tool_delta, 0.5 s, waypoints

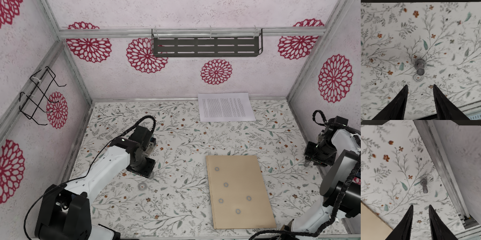R 542 802 434, 8 99 13, 86 0 -50, 30. L -149 782 386, 8 98 19, 93 0 -37, 49. Camera 882, -1 77 64, 100 1 0

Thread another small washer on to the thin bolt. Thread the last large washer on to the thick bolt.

R374383469512505447501 L482490527492505534501
